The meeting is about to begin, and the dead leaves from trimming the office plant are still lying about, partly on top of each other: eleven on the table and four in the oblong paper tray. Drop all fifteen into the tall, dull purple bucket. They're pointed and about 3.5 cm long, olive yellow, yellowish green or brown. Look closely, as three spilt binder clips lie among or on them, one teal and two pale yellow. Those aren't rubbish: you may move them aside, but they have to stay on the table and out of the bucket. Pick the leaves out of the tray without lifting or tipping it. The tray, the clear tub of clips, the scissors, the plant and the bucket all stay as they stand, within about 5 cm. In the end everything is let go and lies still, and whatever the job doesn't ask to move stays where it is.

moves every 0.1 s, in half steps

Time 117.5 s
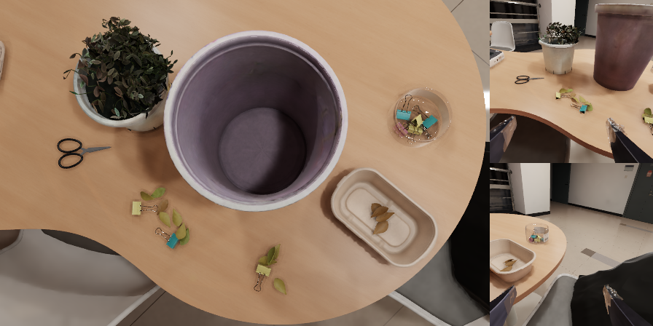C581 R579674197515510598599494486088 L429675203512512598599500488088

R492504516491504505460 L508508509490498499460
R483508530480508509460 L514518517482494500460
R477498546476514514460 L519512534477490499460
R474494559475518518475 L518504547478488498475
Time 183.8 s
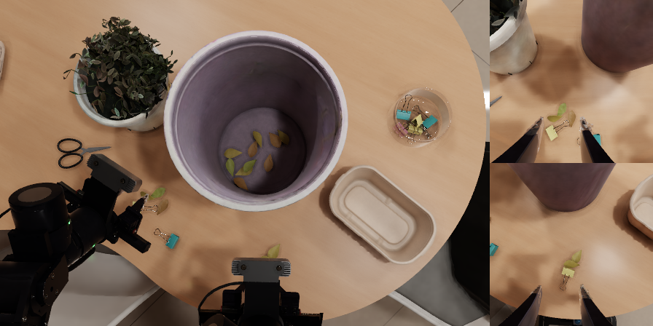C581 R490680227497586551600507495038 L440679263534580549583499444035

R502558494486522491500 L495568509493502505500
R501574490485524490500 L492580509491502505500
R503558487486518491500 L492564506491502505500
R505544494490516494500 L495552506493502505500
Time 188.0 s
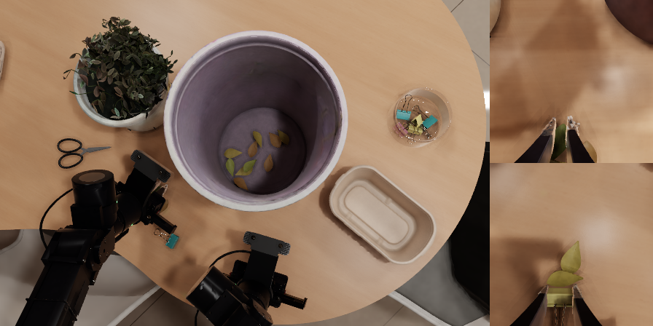C581 R490712229514593534595497470024 L441713268531585543581500441011

R497474497 L499474492493498502490
R494440479 L490440478
R490410463 L479406469
R493430471 L487426478
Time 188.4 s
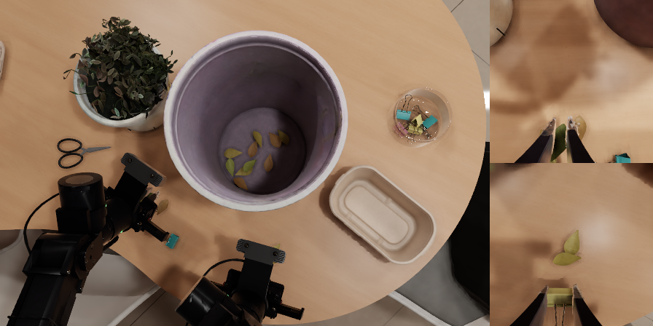C581 R488702225513593534596496472024 L439702264529586541582499442011

R499464489 L492470491
R508494499 L501500493
R509498502 L502502494
R506498502 L503502497
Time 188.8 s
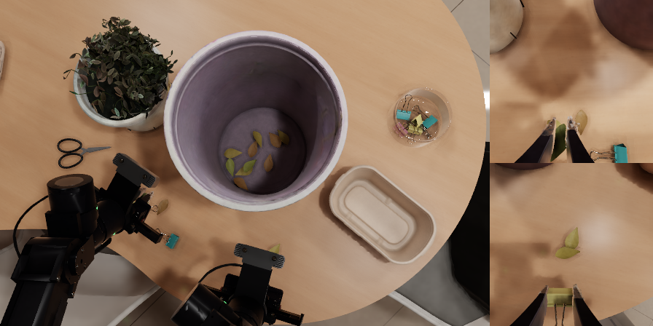C581 R488700224513593534596497472024 L438700263529586541582499443011

R503496500 L503500497
R503496500
hold
hold
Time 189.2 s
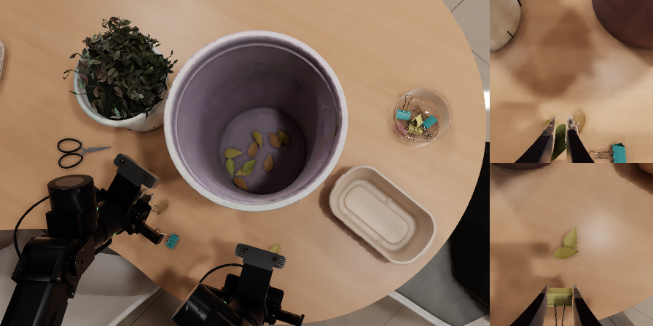C581 R488700224514593534596496471024 L438700263530586540582499442011

hold
R522504511 L498470496505498497491
R546510523 L496440492509496495491
R535506521 L495444496509496495491
R538506526 L498444496507494495491
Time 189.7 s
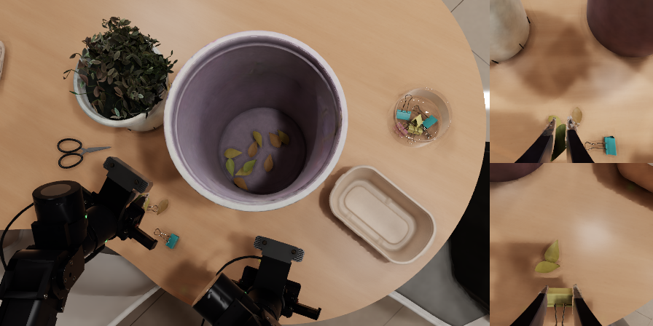C581 R496702227515593533595495469024 L438692262532584545582500443011

R546510526 L502440491505494494491
R557514532 L505422491508494494491
R548516533 L512414495511494493491
R535520524 L518420491509494495491
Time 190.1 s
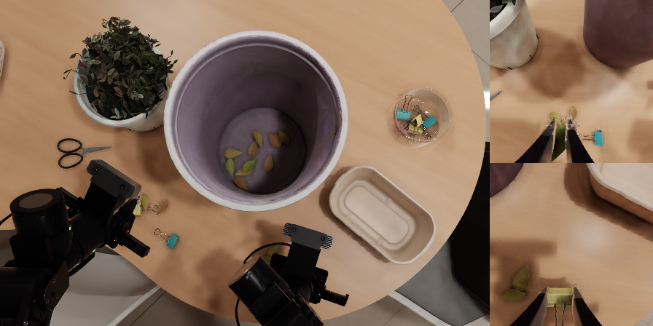C581 R507705232516593533595495469024 L439678260533580550584500446011

R523522516 L520424491508494494491
R509522511 L524424494509494495491
R499522507 L527424496509494495491
R492524501 L528426497509492495491
